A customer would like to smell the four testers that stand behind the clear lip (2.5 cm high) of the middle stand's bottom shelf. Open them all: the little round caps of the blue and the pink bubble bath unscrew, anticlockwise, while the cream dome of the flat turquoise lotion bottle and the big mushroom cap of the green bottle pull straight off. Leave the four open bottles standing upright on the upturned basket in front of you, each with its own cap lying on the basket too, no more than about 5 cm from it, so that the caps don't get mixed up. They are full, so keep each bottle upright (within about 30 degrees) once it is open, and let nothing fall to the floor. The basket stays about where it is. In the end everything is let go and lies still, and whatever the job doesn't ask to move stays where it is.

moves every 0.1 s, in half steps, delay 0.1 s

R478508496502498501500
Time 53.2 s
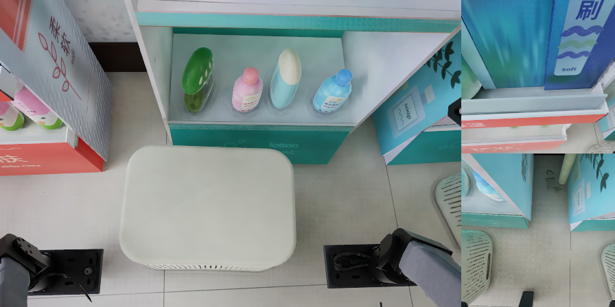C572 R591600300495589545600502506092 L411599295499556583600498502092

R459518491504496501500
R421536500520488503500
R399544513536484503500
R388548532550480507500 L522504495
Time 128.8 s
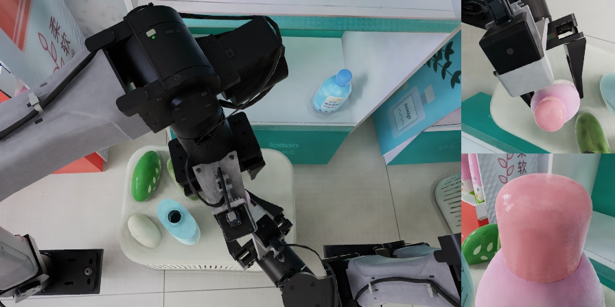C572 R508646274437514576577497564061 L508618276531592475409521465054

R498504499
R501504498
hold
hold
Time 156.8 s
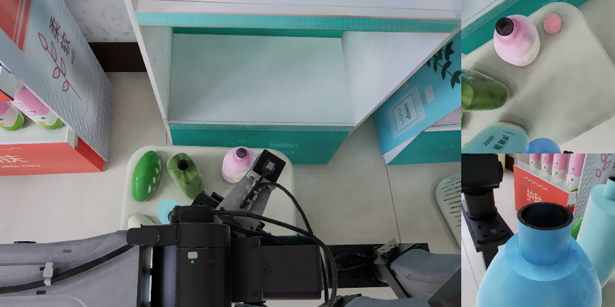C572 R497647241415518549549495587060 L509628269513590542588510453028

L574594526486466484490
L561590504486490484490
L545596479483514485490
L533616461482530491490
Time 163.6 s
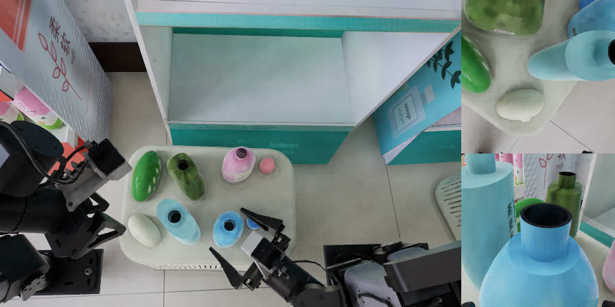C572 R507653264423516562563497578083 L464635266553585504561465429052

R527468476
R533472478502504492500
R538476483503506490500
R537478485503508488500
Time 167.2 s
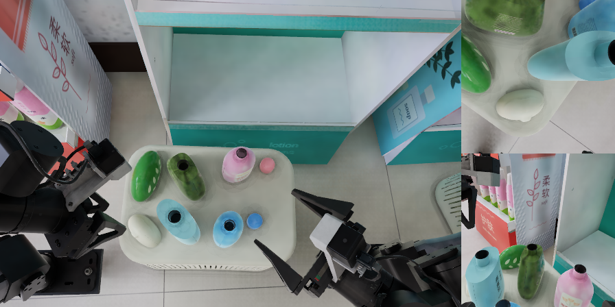C572 R522616265423517562563497578083 L464635266553585504561465429052

hold
hold
hold
hold
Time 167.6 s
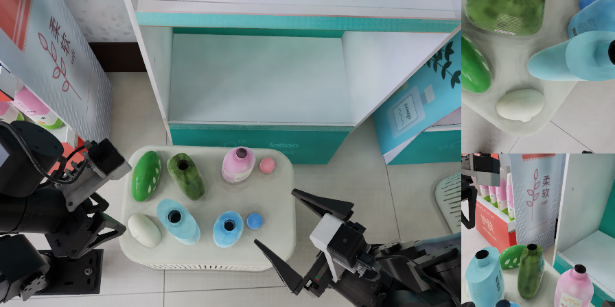C572 R522616265423517562563497578083 L464635266553585504561465429052

done
